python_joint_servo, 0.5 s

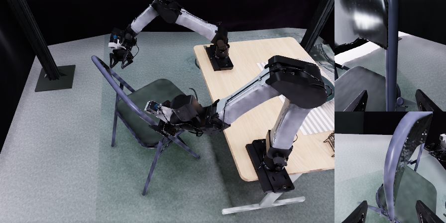R joints 160 95 38 27 18 -14, -386 -110 99, -66 58 -48, 46 81 35, 70. L joints 159 158 114 -28 -76 -56, -542 343 -10, -42 -88 -23, -84 47 -26, 70. Camera -414 -631 761, 9 63 -77, 99 -14 0
right.servo_j([2.789, 1.661, 0.666, 0.471, 0.323, -0.241])
right.gripper.move(0.070)
left.servo_j([2.771, 2.757, 1.982, -0.484, -1.331, -0.984])
left.gripper.move(0.070)

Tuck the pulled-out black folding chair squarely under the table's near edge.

left.servo_j([2.771, 2.755, 1.997, -0.500, -1.328, -0.996])
